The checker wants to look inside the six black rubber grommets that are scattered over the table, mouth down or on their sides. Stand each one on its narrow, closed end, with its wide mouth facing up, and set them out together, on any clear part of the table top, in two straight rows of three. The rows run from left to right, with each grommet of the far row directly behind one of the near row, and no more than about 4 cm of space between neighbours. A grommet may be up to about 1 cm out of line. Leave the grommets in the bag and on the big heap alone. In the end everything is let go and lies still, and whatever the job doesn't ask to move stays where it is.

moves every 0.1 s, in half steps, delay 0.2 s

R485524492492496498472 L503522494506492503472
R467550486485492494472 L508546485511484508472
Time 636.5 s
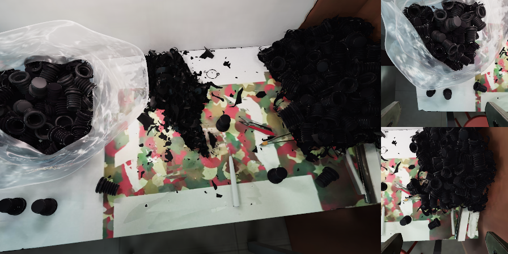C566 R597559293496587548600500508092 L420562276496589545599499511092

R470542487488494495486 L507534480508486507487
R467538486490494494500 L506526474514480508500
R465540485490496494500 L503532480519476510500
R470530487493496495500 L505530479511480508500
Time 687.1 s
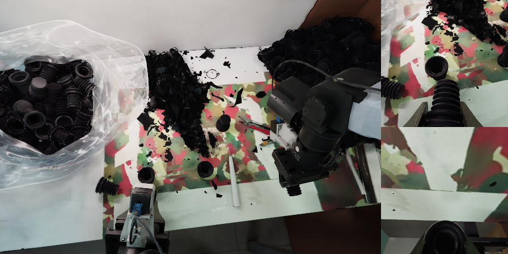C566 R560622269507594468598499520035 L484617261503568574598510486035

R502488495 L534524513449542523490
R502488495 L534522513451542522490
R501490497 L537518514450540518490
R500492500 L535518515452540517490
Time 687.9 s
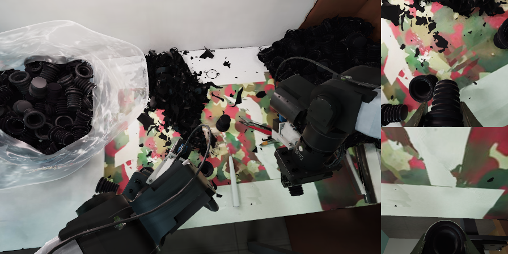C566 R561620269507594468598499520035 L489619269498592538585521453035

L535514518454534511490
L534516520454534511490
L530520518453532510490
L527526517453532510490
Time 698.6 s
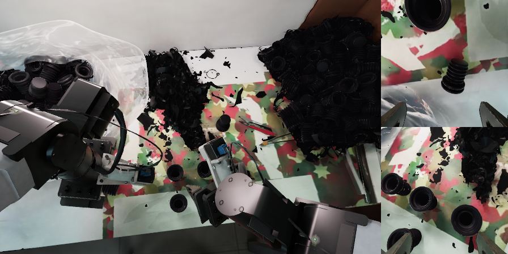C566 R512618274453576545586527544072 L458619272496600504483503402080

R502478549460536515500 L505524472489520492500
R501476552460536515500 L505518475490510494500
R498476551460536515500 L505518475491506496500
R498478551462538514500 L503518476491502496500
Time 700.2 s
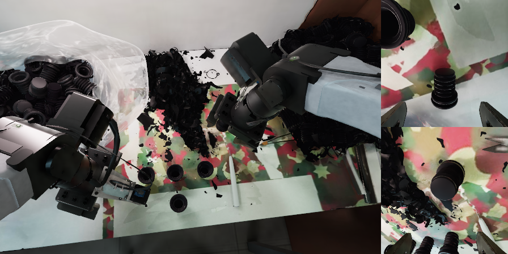C566 R524619299472596498584523451072 L459623268500600500472500404080

R497482536478528510500
R501480531477528508500
R498482533479526507500
R503488530476528506500
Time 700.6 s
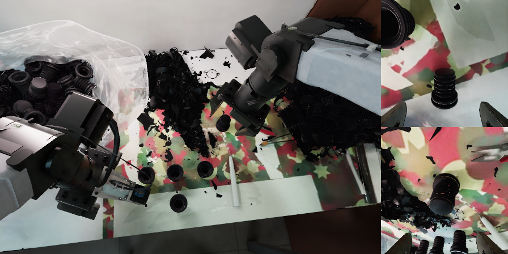C566 R525619304471595488577516438072 L459623268500600500472500404080

R501492527474530507500
R500492525476528506500
R497496520479526507500
R495498516482524505500
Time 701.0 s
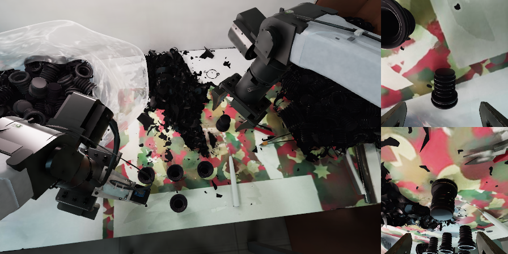C566 R527620307469592478568505427072 L459623268500600500472500404080

R495498512485522506500
R495494512489518506500
R498490513494514506500
R498488513496510505500
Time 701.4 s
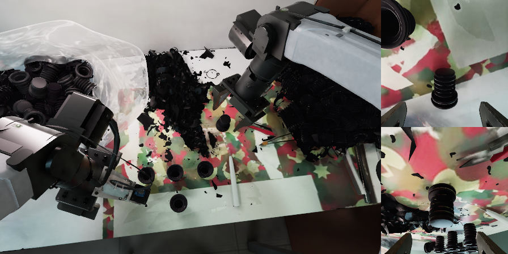C566 R526621307467591474563500422072 L459623268500600500472500404080

R499488514497508504500
R499488514497508504500
R500488513499506503500
R500490509499506503500
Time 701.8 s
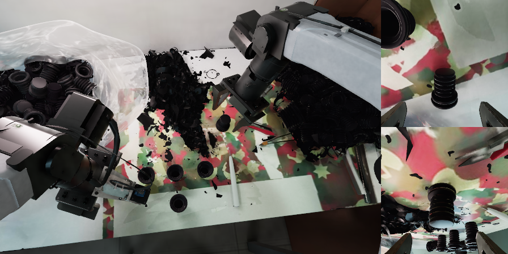C566 R526621307466590474561500421072 L459623268500600500472500404080

R500494504
hold
hold
hold
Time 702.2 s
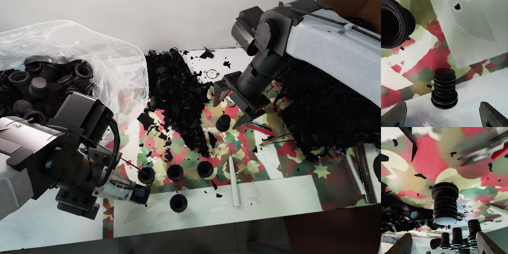C566 R526620308464590474559500419072 L459623268500600500472500404080

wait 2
R502518499500500500508 L503516496
R504530498500500500508 L504528495500502500500
R505536493 L502530492
R507540487 L502528492
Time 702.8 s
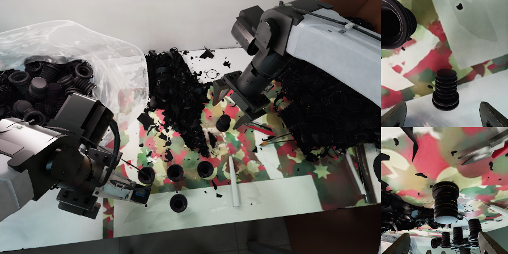C566 R525621309464590475559502419079 L459625268501600501472501404080

R505538488 L502528495
R505536488 L502528495495502503500
R505538488 L502530495493502504500
R507532487 L501526493493502504500
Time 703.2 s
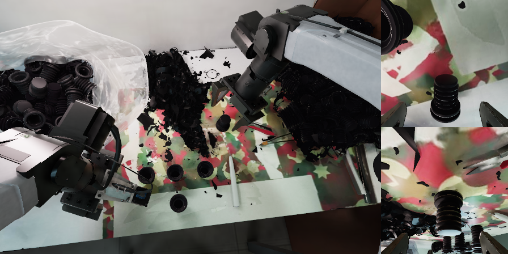C566 R526624309463590476559502419079 L459627268501600503472503404080

R505532488495498498484 L500528491493500504484
R505532488496498497484 L499528494493500504484
R505534488496498497493 L499530494493500504493
R507530487 L498524492493502504500
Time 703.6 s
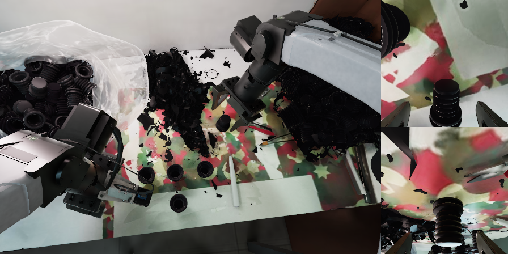C566 R525627309463590475559502419064 L459630268501600503472503404065

R507524487 L498518492493502504500
R505520488 L499514494495502503500
R505518488 L499514494495502503500
R504514491 L499514494495502503500
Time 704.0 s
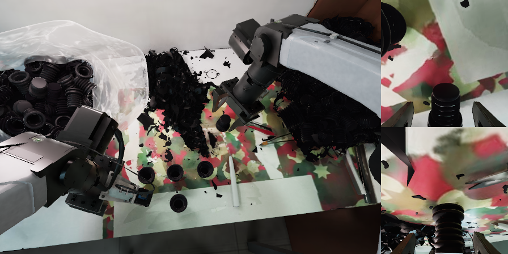C566 R526628308464590474559500419064 L459631268501600502472502404065

R502508495 L500514496495502503500
R501504497 L500512496
L501506497
hold
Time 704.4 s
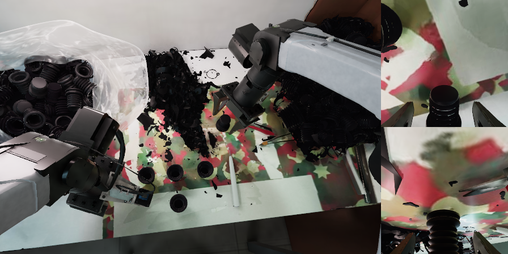C566 R526630308464590473559499419064 L459632268500600500472500404065

hold
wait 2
R501500502500500500460 L500500500500500500460
R501500502500500500460 L500500500500500500460
R500500500500500500475 L500500500500500500477
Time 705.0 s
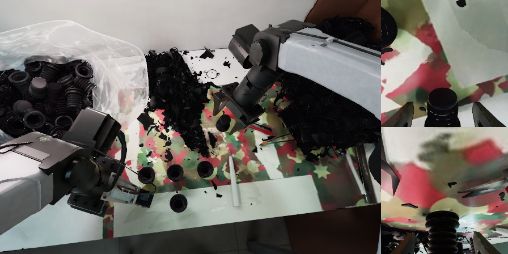C566 R526630307464590473559499419043 L459633267500600500472500404043

R500500500500500500491 L500500500500500500487
R500500500500500500491 L500500500500500500488
R500500500500500500491 L500500500500500500489
L500500500500500500490
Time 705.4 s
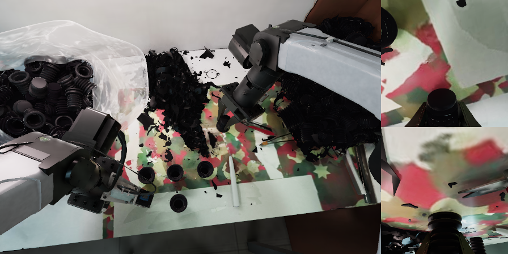C566 R526630308464590473559499419027 L459633267500600500472500404032

L498500501500500500493
L498500501500500500493
L500500500500500500493
R497480504 L500478504
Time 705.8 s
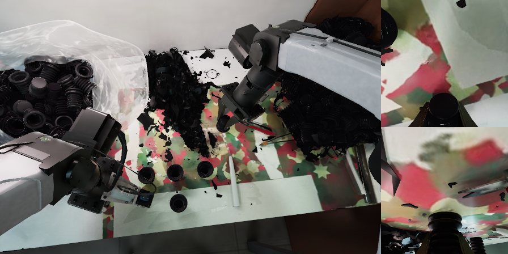C566 R526630308464590473559499419027 L459633267500600500472500404028

R495458507 L502458508
R494432510 L505430513
R492412515506500503490 L509408525510500497490
R494432515509500504490 L508424527513500495490
R494452515510500506490 L509448529515500494504
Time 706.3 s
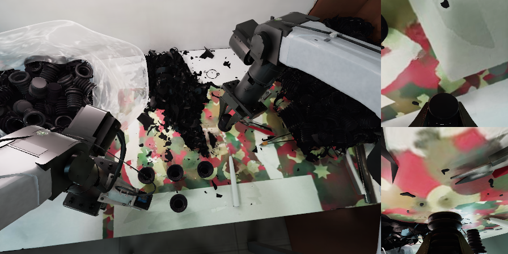C566 R527624307466589470559495419027 L458627265497600493472493404028

R494466510509500504490 L507470521511500496500
R494466510509500504490 L506474515509500495500
R494466510509500504490 L506474515509500495500
R495466512509502504490 L506474515509500495500
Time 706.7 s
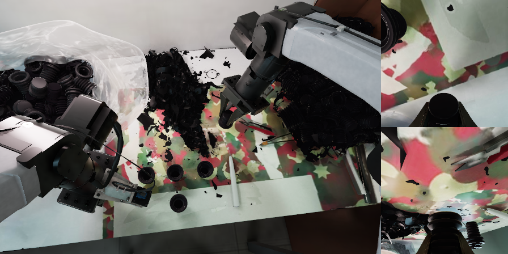C566 R526622307466589471559496419026 L459624267498600496472496404028

R496466509509500504490 L506476515509500495500
R497470506506500503490 L504484511507500496500
R498472505506500503490 L503492505
R497480504
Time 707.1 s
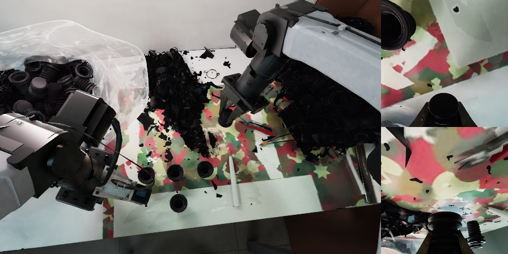C566 R526621308465589472559498419026 L459621268500600500472500404028

R498490501
hold
hold
hold
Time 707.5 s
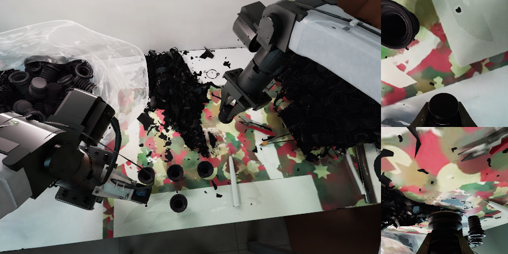C566 R526618308464590474559501419026 L459621269500600500471500404028

R500504500
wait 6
R509506484509496495490 L493504492500488500500
R519510467518490490490 L487506484500476500500
R530510450527484483490 L479510475498462501500
R529504444534478479490 L471518463494452501500
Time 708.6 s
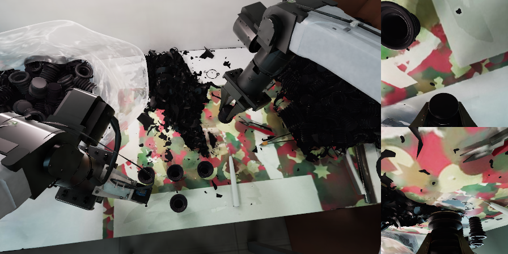C566 R527619308464591477559503420026 L460620269501600502473502404028

R528506439539474476490 L468528458492448502500
R533512439540474474490 L470528457492446502500
R540518440538476470490 L471528459492446502500
R542520443538476470490 L470526462494444501500
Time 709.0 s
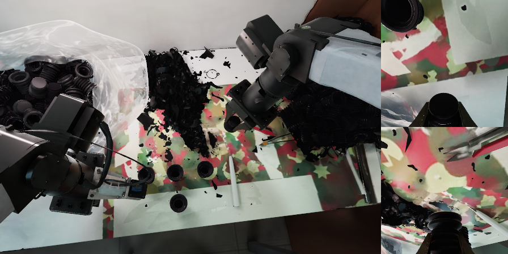C566 R530618300472596495568516429026 L456620265501600502494502400028

R543520445540476469490 L470526462494444501500
R544520447542476468490 L472526461494444501500
R544518447542476468490 L474532464494444501500
R546518450542478468490 L477538467494444501500
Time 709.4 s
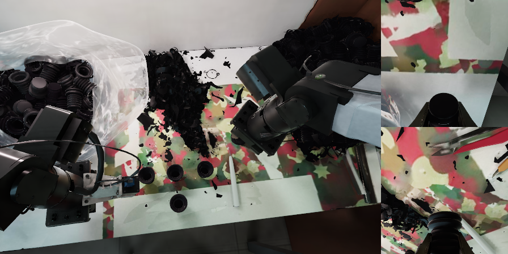C566 R534619291482597514578522442026 L453621261501600502519502402028

R548518451542478468490 L483544473494444501500
R548518451542478468490 L488548477494444501500
R548518451544478467490 L489550479492450502500
R548518454544480467490 L488552477489454501500
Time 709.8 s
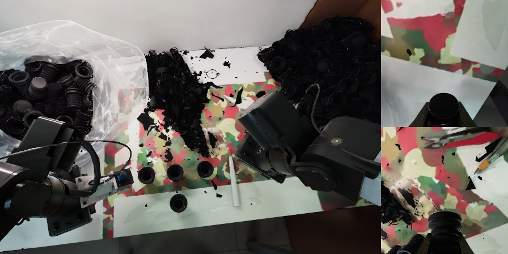C566 R538620281490593536588525461026 L451625260501600504545503411028

R549518455545480466490 L488552474488468502500
R550516457546482468490 L487552473488478502500
R551514459546482468490 L489544472489486504500
R549510464549482469490 L488536474489490504500
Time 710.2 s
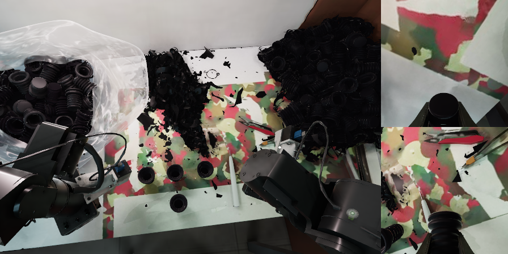C566 R542622273493584554595522478026 L451629260502600505556503417028

R546512471549484469490 L488530474489492504500
R545514473550484471490 L489528476489494504500
R540522485550484471490 L489528476489494504500
R533524498549486473490 L489528476489494504500
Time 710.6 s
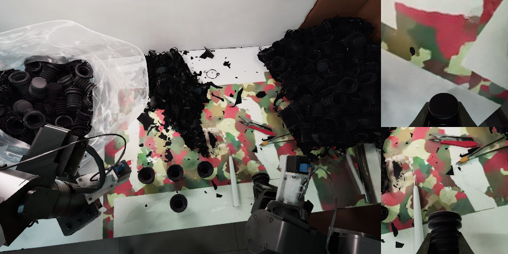C566 R545624266493570571599515495026 L451630260502600504557503418028

R532520505539492475490 L491522480490494503500
R537524505530494472490 L493512488495496503500
R532522505525496475490 L495506496
R530526502522494477490 L497502499
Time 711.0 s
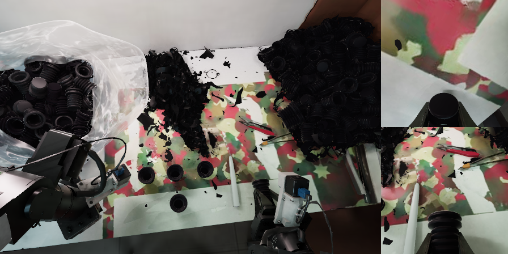C566 R545626266491558581599512502026 L450632257501600500559500419028

R530522500517496477490
R531522499512498480490
R527524499509498484490
R526526497506498485490
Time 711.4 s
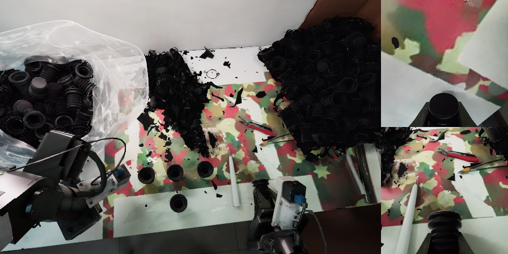C566 R546628267492552585600508505026 L450633257501600500559499420028

R528524496505498484490
R528518496506500485490
R525514496506500485490
R525512496504500486490
